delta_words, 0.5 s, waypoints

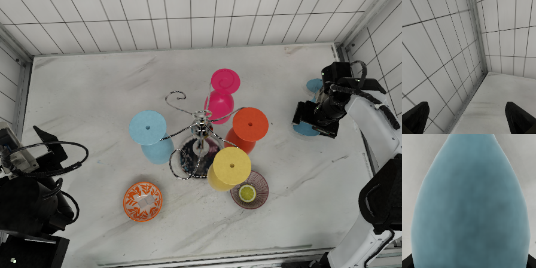R 345 744 279, -5 100 2, 93 6 -37, 80. L -350 477 140, -65 13 75, 75 27 60, 92. Camera 802, 2 95 32, 100 -2 0

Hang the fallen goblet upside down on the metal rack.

R up 42 away 2 tipaway 2 close 6 L right 0 open 1
